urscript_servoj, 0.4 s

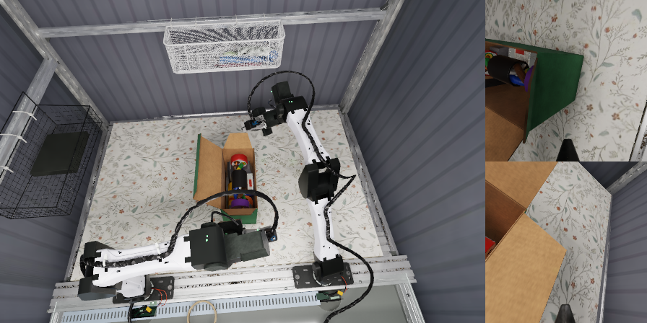R joints 11 138 142 -68 -53 -101, 501 -77 206, 11 83 -54, 79 26 56, 0. L joints -85 93 95 -75 -28 6, 111 -30 228, 49 -21 -85, -87 -11 -48, 0. Camera -87 -37 962, 51 -2 -86, -7 -100 -1
servoj([0.1838, 2.4088, 2.4714, -1.1825, -0.9288, -1.7622]) # right
rq_move(255) # right
servoj([-1.4781, 1.6268, 1.6629, -1.3093, -0.4877, 0.1116]) # left
rq_move(255) # left

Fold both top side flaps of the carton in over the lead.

servoj([0.1775, 2.3971, 2.4655, -1.1425, -0.9223, -1.7602]) # right
servoj([-1.4873, 1.6624, 1.6935, -1.3580, -0.5481, 0.0905]) # left
